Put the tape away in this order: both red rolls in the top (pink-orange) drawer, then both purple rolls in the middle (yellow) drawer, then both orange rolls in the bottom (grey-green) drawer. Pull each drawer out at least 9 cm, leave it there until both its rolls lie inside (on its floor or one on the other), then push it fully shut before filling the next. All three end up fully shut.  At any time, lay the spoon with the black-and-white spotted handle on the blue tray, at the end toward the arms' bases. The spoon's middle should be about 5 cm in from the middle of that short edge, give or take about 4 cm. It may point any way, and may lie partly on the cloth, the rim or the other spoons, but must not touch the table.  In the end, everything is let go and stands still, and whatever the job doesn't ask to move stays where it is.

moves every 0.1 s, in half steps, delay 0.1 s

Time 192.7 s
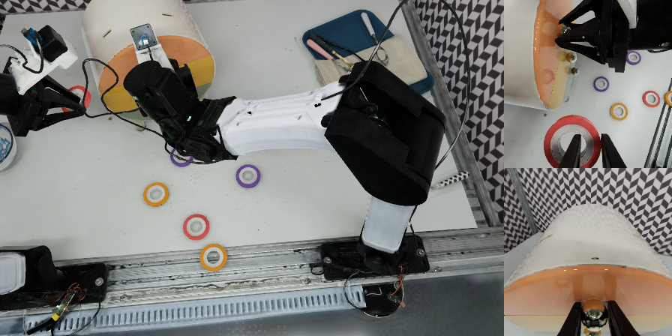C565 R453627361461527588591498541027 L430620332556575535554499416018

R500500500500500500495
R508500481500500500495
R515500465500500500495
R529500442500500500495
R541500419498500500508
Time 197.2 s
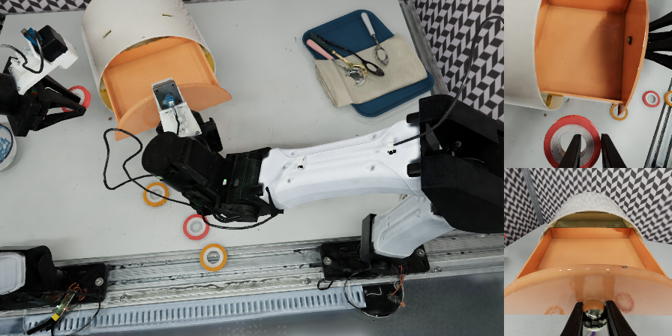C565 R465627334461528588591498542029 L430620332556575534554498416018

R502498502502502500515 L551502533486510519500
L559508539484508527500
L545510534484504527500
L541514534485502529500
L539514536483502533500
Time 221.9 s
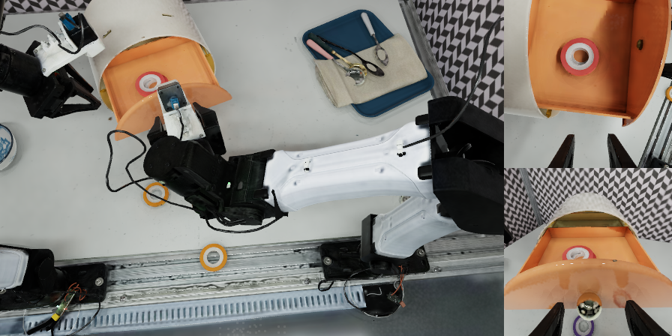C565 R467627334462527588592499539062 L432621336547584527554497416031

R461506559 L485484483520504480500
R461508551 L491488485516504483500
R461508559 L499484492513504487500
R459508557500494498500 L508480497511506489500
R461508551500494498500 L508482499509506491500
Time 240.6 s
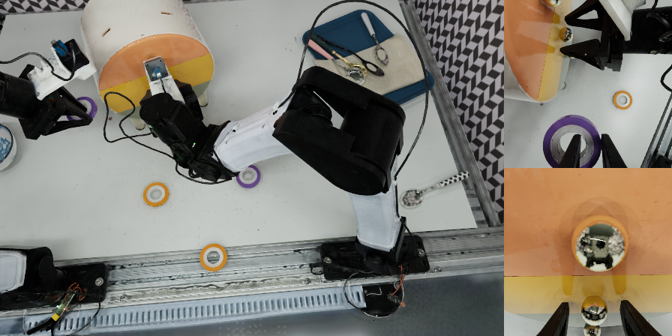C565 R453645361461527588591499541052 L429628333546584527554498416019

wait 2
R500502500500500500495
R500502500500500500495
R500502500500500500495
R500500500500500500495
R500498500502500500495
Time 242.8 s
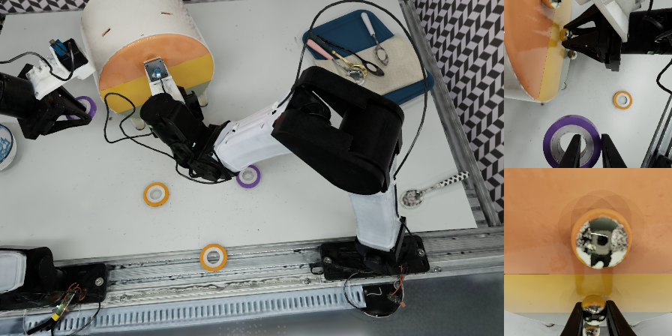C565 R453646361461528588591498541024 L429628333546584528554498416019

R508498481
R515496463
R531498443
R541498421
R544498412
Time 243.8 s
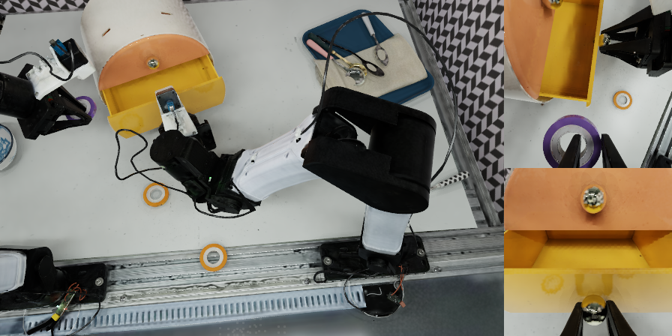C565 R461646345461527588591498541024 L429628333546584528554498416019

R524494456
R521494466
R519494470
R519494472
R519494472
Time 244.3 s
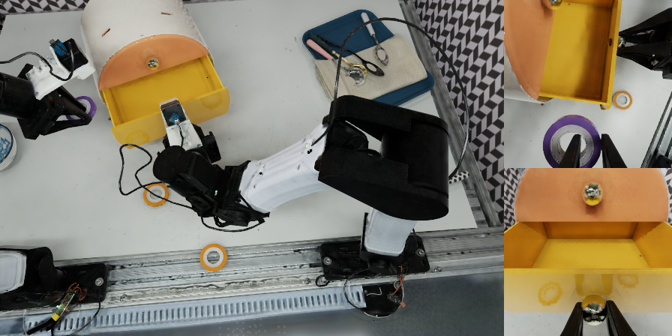C565 R463646339461528588591498541024 L429628333546584528554498416019

R519494472
R518494474
R516494479
R514494483
R511494487
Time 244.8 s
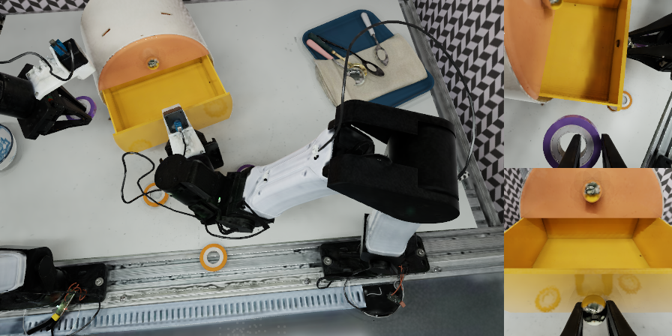C565 R464646336461528588591498541024 L429628333546584528554498416019

R511494487
R511494489
R511494489
R511494489
R511494489
R511494489
R509494491
R507494495
R504494498
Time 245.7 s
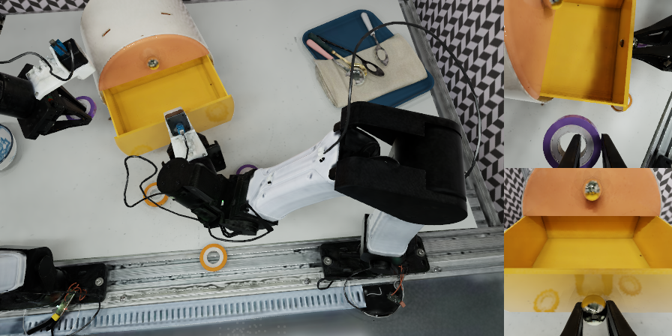C565 R465646335461528588591498542024 L429628333546584528554498416019

R504494500
R502494500
R502494502
R502494502
R502494502
R502494502
R502494502
R502494502
R502494502
R502494502
R502494502
R502494502
R502494502
R500494502502502502527 L523502514497504506500
R500494502502502502527 L544504526495508514500
R498498502502502502515 L565508542492512521500
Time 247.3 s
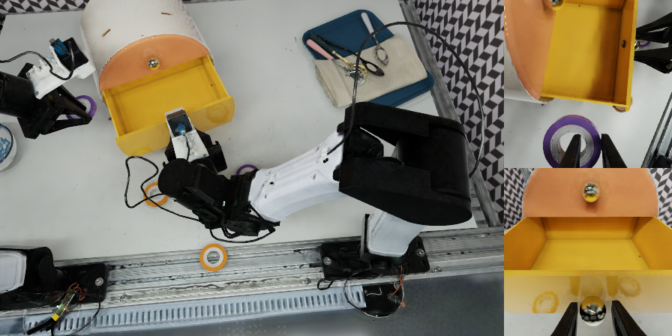C565 R466645334461527588591498541043 L430627333546584527553498415019

R498506500 L568516548490510527500
R496508500 L564518552489506531500
R496510500 L537516537492500525500
R496512500 L531534531494498524500
R496512498 L530552525492498523500
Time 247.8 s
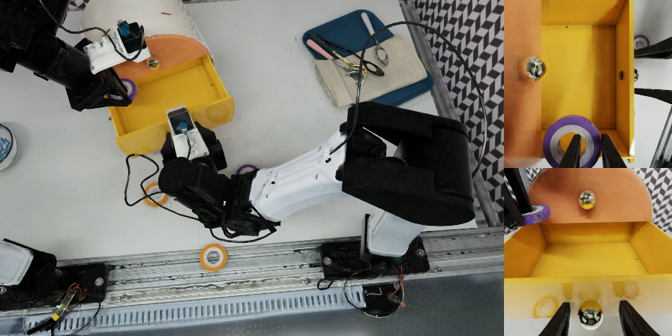C565 R466644335462526589592500540050 L445628342539590519543500410019

R496512498 L528550523492500519500
R496512498 L526556522497500514500
R496512498 L514556521501496510500
R496512498 L509546517503496508500
R496512498 L511554511501498508500
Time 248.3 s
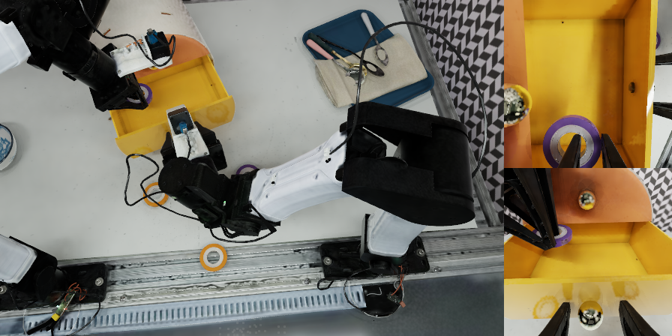C565 R466644335462526589592500540050 L449636345533593515542500409019

R496512500 L511556511501498506500
R496512500 L509556511499498506500
R496512500 L509552509499498506500
R496512500 L509544509499498506500
R496512500 L507540507501498506500
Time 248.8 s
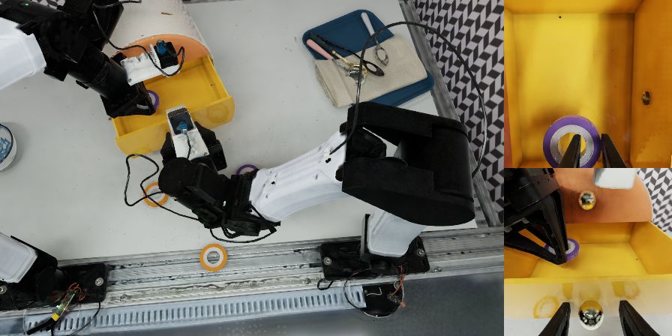C565 R466644335462526589592500540050 L451642346532593515543500410019

R496512500 L506540505499498506500
R496512500 L506542505499500508500
R496510500 L506544503497500508500
R496506500 L504540502497500508500
R498502500 L502534500497498508500
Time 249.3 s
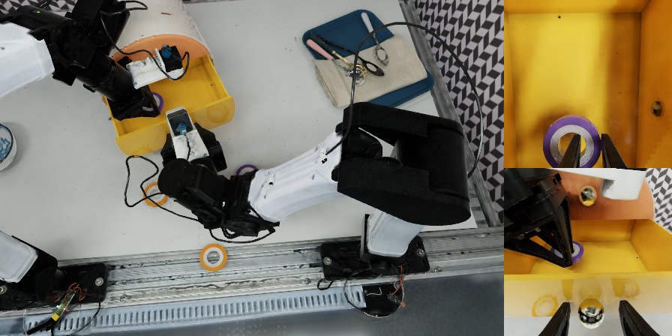C565 R466645335462526589592499540050 L452645347532593516543501410019

L500528498499498506500
L500526498499498506500
L500524496499500508500
L500520498499500506500
L500520498499500506500
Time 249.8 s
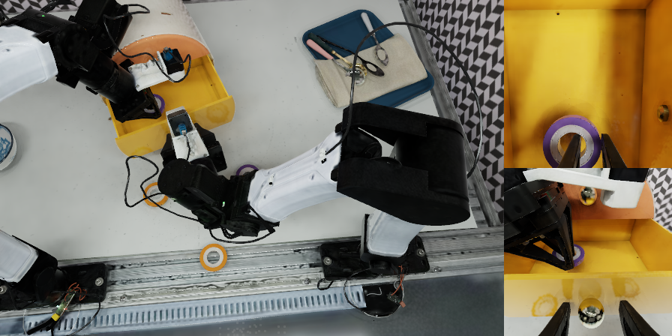C565 R466645335462526589592499540050 L452647348532593516543501410019

L500520498499500506500
L500520496497500506500
L500520496497500506500
L498518496497500506500
L498518496497500506500
L498518496497500506500
L498518496497500506500
L498518496497500506500
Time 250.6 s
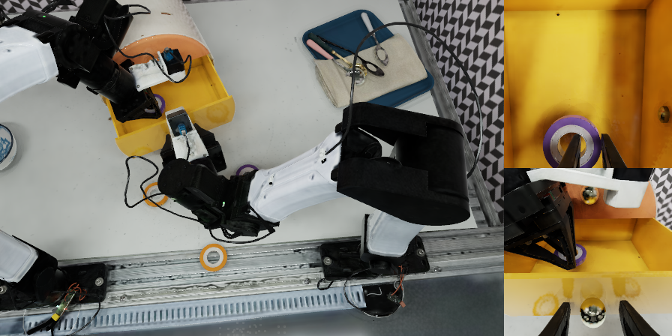C565 R466645334461527588591499541050 L452647348532593516543501410019

L500516496
L500510498
L500504502
hold
hold
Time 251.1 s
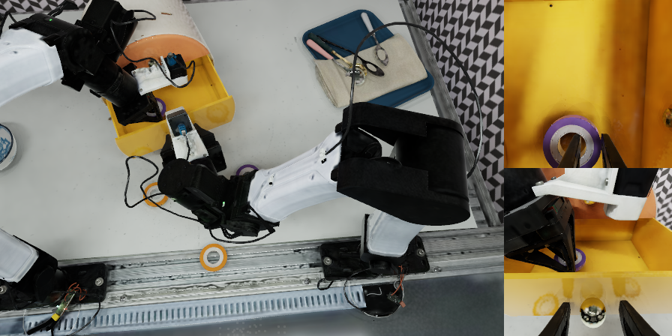C565 R466645334461527588591499541050 L452649347530594515542501409019

R503480492494500497512 L500500502500498500514
R505460484488500495512 L500500500500498500513
R529442489483500492507 L500500500500498500508
R551428496480500496500
R550454498482500494500
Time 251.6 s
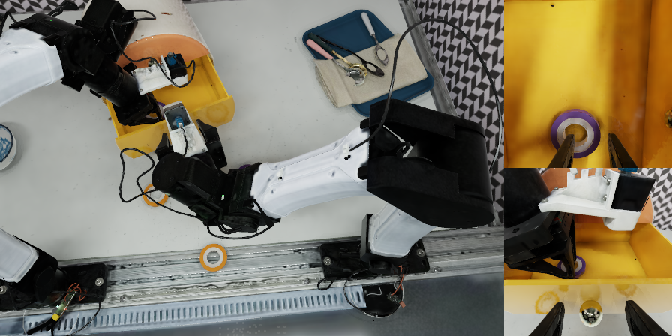C565 R467640334461531587591498541062 L452649347530594515543501410031

R563488514487500491500 L496484498
R570514526489500489500 L492468495
R583518534489500491500 L489454493
R587512534491498493500 L485432493
R582504531493496493500 L481418490
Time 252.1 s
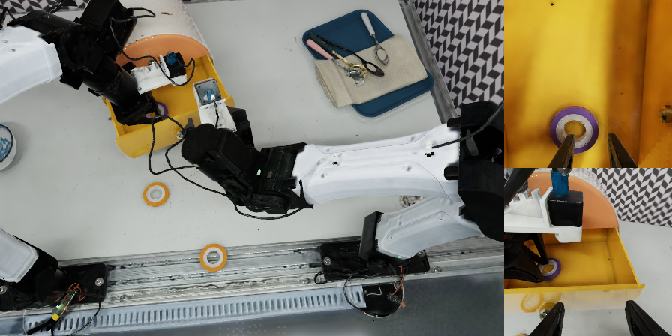C565 R480636339464538585592500539062 L452647347529595514543500410031

R578506529495494493500 L479408486
R576510529495492491500 L488406473502506498500
R574514529493492491500 L497408464500510500500
R572512528493490493500 L508412455500512500500
R570512526493490493500 L529430442498518502500
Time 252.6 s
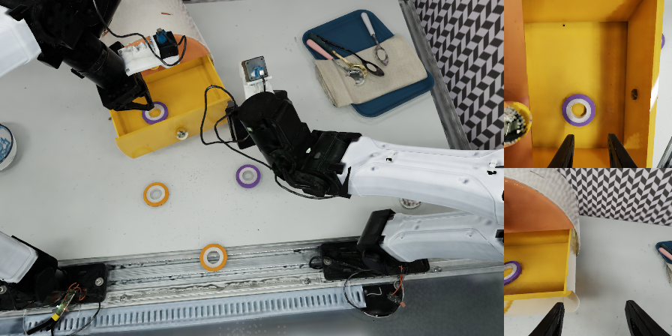C565 R498636348467541585593500536062 L451634346529594515542501409031

R566514522493488493500 L546448430498524502500
R562514522493488493500 L555460425498526502500
R541514510494486495500 L537466443498518502500
R537514507494486495500 L536480451500516500500
R537512509494486495500 L540494453502516500500
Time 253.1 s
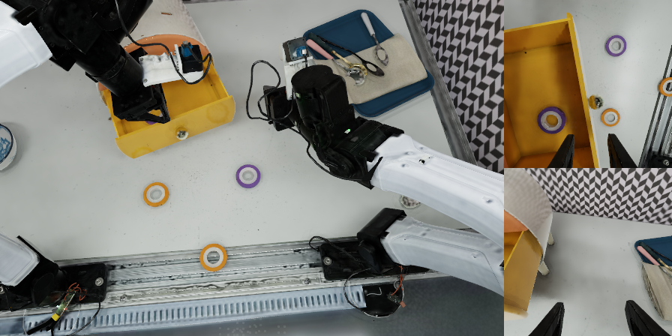C565 R513637356469544584594500534062 L462628334530595508527500404031

R547510516494488495500 L551510448502520500500
R537508509496490498500 L542510458500516500500
R520506502496488498500 L535524471502512498500
R508504497496486500500 L534538479502510498500
R514504499496490500500 L540558475502512498500
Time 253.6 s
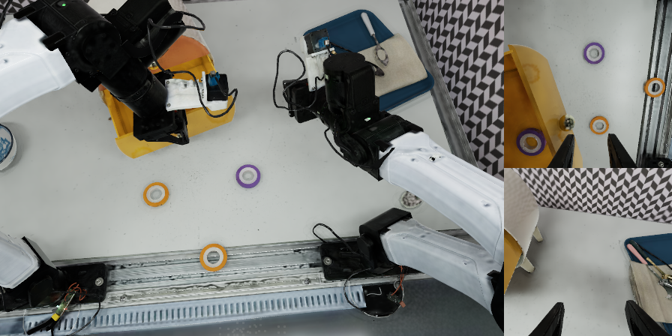C565 R522638360469547582593499536062 L471632325529596503515499401031

R514500499498492500500 L538542481504512496500
R502498496500492500500 L541544490504512496500
R495496493500492500500 L546550498504512496500
R495496493 L551566494502514498500
R496496496 L543554494502512498500
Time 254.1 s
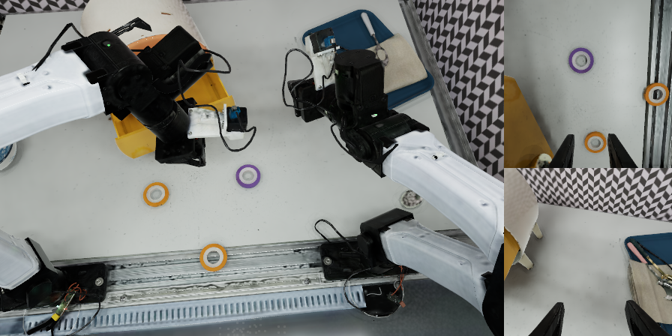C565 R524639361467549581592500538062 L478644320529596500506499400031

R496494496 L544550502502514496500
R496494496 L551548509505516494500
R496494496 L562560507502520496500
R498494496 L550550502502518496500
R498494496 L548544506502518496500
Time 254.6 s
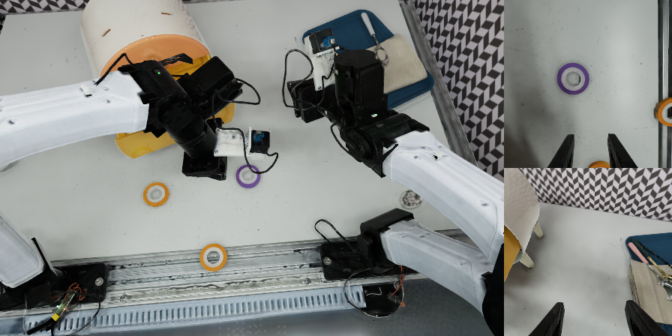C565 R524639360466549581592500539062 L486657320527596497497498400031

R498494496 L547530514503518492500
R498494496 L547530516503518494500
R498494496 L545526514501516494500
R498494496 L541514510501514492500
R498494496 L536502507501512492500
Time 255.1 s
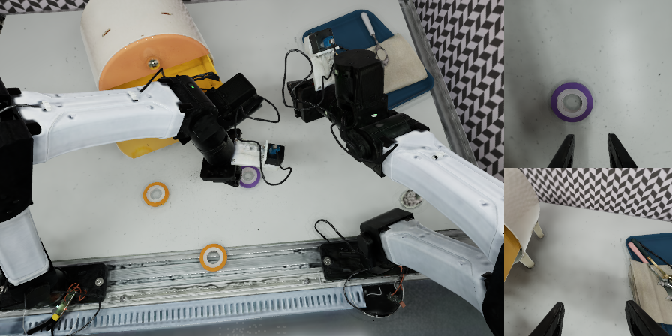C565 R524639360466549581592500539062 L492667321525597495489498401031

R498494496 L528500504501510492500
R496494496 L522502502501508492500
R498494496 L518506500499506494500
R498494496 L516512499499506494500
R498494496 L512516497496506496500
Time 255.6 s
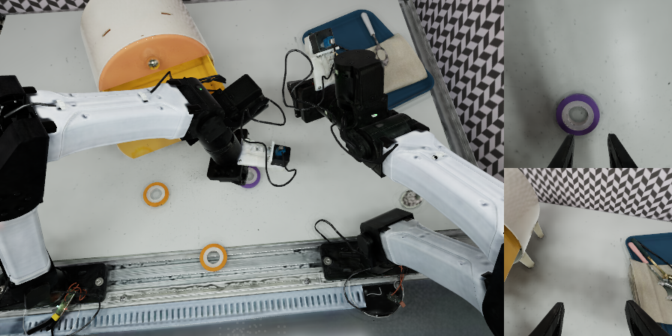C565 R524639360466549581592500539062 L495669323527596496487500401031

R498494496 L510518495496506496500
R498494496 L507514493496506498500
R498494496 L505510492496506498500
R498494496 L503506492496506498500
R498494496 L503504492496506498500
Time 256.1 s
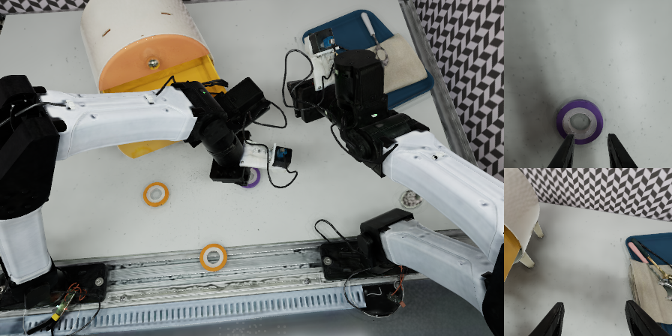C565 R524639360466549580592500539062 L496671323528596496486500401031

R498494498 L503504490496504498500
R498492498 L503502490496504498500
R498492498 L503502490496504500500
R498492498 L503500492496504500500
R498492498 L503500492496504500500
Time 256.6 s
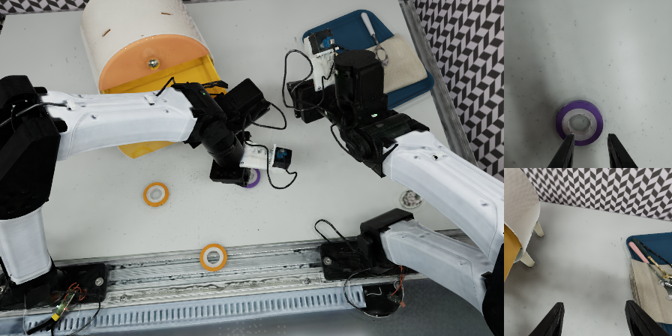C565 R524639360466549580592500539062 L496671323528596496486500401031

R498492498 L503500492
R498492498 L503500492
R500494500 L503500492
R500496500 L503500494
L503500494
L503500494
L503498494
L503498494
L503498494
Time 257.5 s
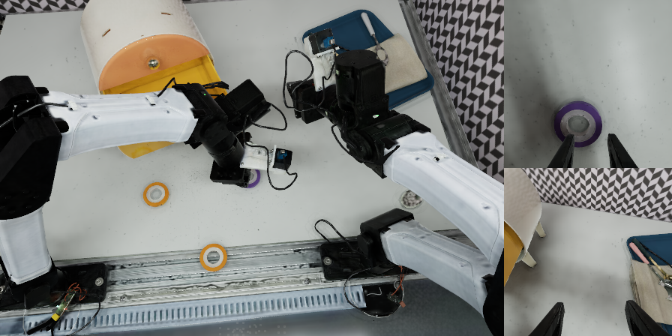C565 R524639360465549580592500540062 L496672323528596496485500401031

L502496496
L502496498
L502496500
L502496500
L502496502
L502496502
L502496502
L502504502
L502510502
L502518500
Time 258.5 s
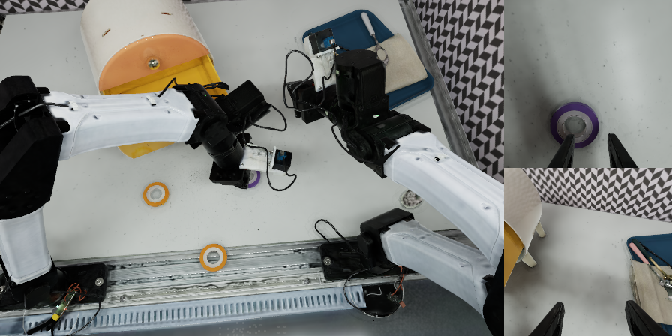C565 R524638360465549580592500540062 L496672322527596494484498401031

L502522502
L502518502
L498522500
L498524498
L498524498
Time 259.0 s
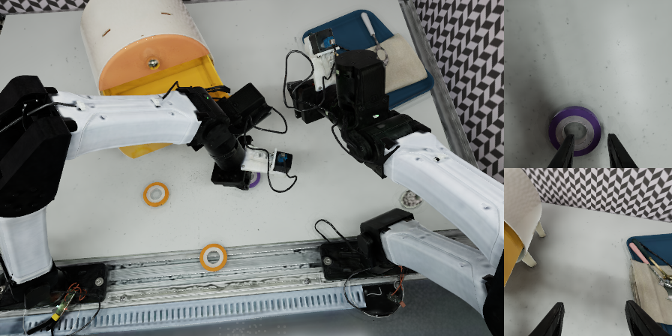C565 R524638360465549580592500540062 L496675322528596494484499401031

L498524498
L498524500
L498518500
L498514498
L498510500
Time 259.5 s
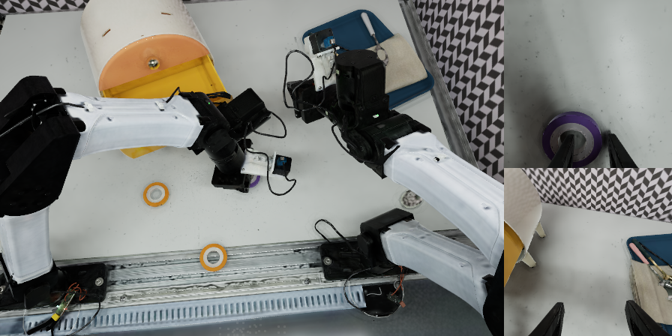C565 R524638360465548580592500540062 L496677322527596494484498401031

L496510498
L496510498
L496508498
L496508498
L496508498
L496508498
L496508498
L496508498
L496508498
L496508498500500500495
L496508498500500500495
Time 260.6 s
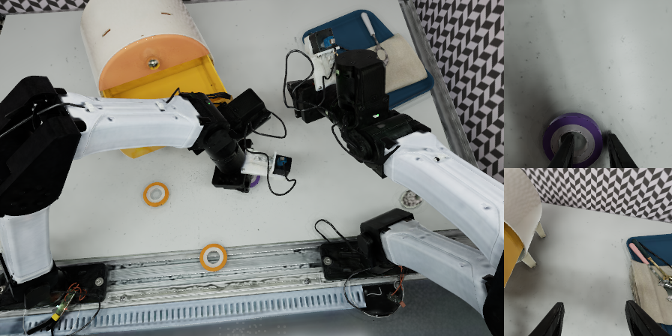C565 R524638360465548580592500540062 L496678322528596494484499401030

L494508497498500500494
L492508495498500500494
L492508495498500502494
L491508493498500502494
L489508493498500504494
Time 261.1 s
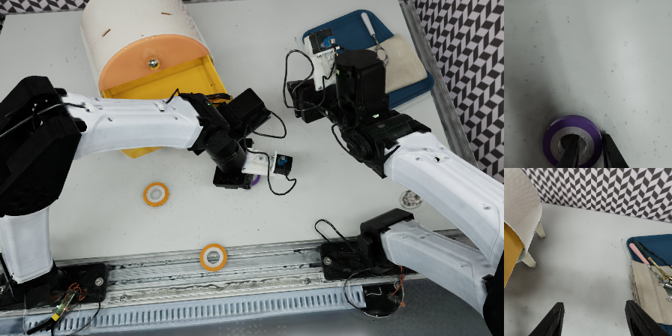C565 R524638360465548580592500540062 L497678323530595495484500401020

L489508493498500504494
L489508493498500504495
L489508493498500504495
L489486493498500504507
L489462493
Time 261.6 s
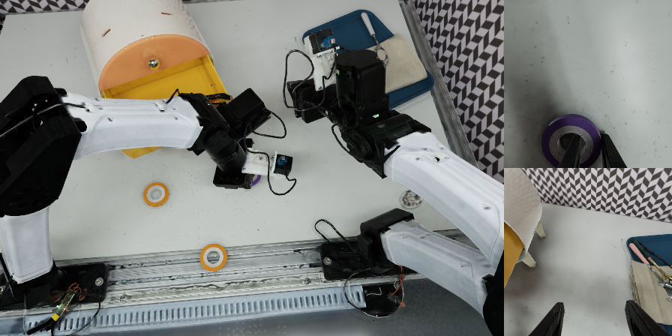C565 R524638360465548580592500540062 L497678323530595495484500401019

L479424492498492504500
L473386492500484502500
L462350499506474499500
L455330510510468495500
L438336517510464497500
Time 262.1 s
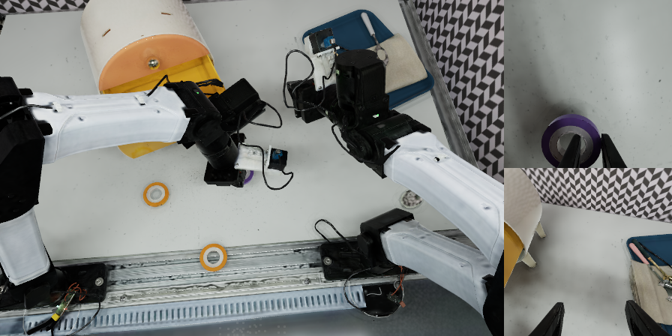C565 R524638360465548580592500540062 L493666320528596495489498401019

L424350521508464501500
L411364530508466505500
L402368535505468507500
L394372539508472505500
L388378540508474505500
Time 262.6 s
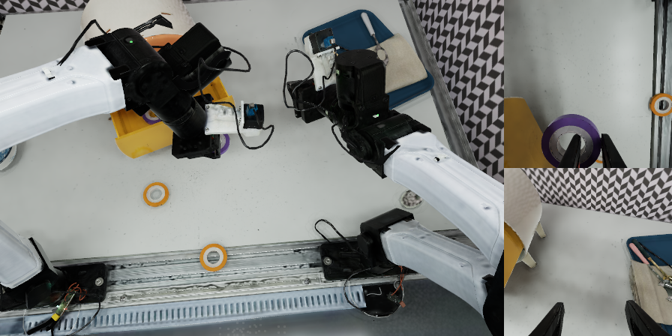C565 R524638360465548580592500540062 L482640324530595503506502400019

L388406540508476505500
L394430539508478505500
L400450537506480505500
L406470540508480505500
L412482546510480503500
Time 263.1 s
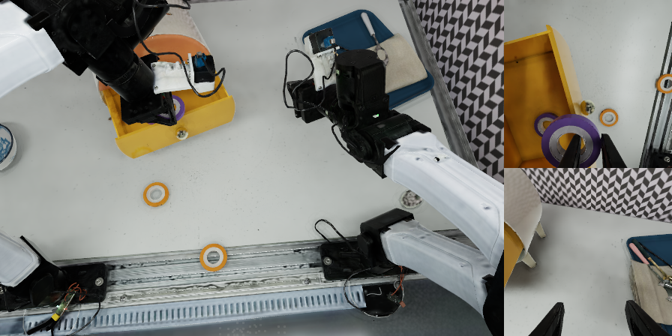C565 R524638360465548580592500540062 L463628333527596508522502402019

L416490547512480501500
L439492533512486501500
L457512534512488501500
L469530537514490499500
L473526536514490499500
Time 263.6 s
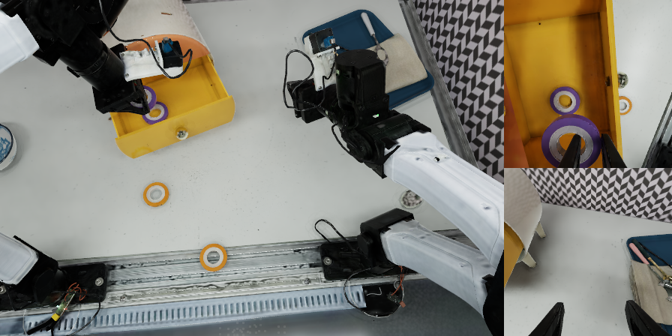C565 R524638360465548580592500540062 L451632339524597510532502405019

L483526537516492499500
L497518538518496498500
L499514530516496497500
L500514528514496499500
L500512528514496499500
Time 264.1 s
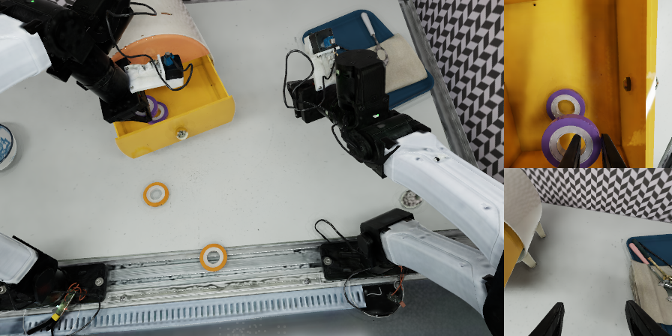C565 R524638360465548580592500540062 L450641342524597512534503406019

L500516528512496501500
L500514524510496501500
L500512524510496501500
L498512522508496501500
L496510520508496501500
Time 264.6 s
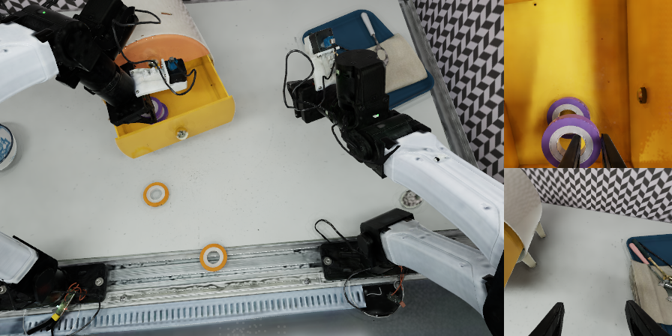C565 R524638360465548580592500540062 L451645344524596514534505406019

L496512520508496503500
L498512518508496503500
L496506518508496503500
L494500518506496503500
L495494516506496501500
